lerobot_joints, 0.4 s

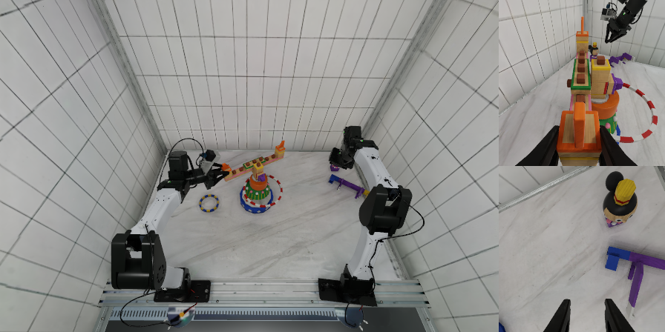R joints 1 116 110 -55 0 18, 502 -345 180, 48 -3 -88, -35 -92 -16, 30. L joints -1 81 59 -6 57 26, 373 158 276, 47 -85 -26, -88 -48 -3, 31. Camera -129 61 893, 65 0 -76, 0 -100 0
{"right_j1.pos": 1.1, "right_j2.pos": 116.1, "right_j3.pos": 109.7, "right_j4.pos": -54.7, "right_j5.pos": -0.3, "right_j6.pos": 18.1, "right_grip.pos": 33, "left_j1.pos": -0.7, "left_j2.pos": 81.2, "left_j3.pos": 59.2, "left_j4.pos": -6.2, "left_j5.pos": 57.2, "left_j6.pos": 25.7, "left_grip.pos": 33}

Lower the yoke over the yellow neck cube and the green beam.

{"right_j1.pos": -4.6, "right_j2.pos": 130.6, "right_j3.pos": 126.5, "right_j4.pos": -76.1, "right_j5.pos": 2.1, "right_j6.pos": 21.1, "right_grip.pos": 32, "left_j1.pos": -0.7, "left_j2.pos": 81.2, "left_j3.pos": 59.2, "left_j4.pos": -6.2, "left_j5.pos": 57.2, "left_j6.pos": 25.7, "left_grip.pos": 0}
